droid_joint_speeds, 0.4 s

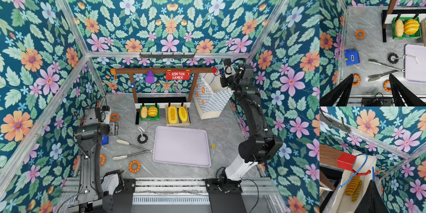R joints -3 99 110 -30 -2 -24, 523 -326 405, 94 -2 -33, 12 -91 39, 1. L joints 14 57 70 -68 10 10, 239 339 256, 56 0 -83, 0 -100 0, 74. Camera -127 72 901, 63 -1 -78, 0 -100 1

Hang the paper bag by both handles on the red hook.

[0.14, -0.03, -0.08, 0.07, 0.23, -0.11, 1.00, 0.00, 0.00, 0.00, 0.00, 0.00, 0.00, 0.20]
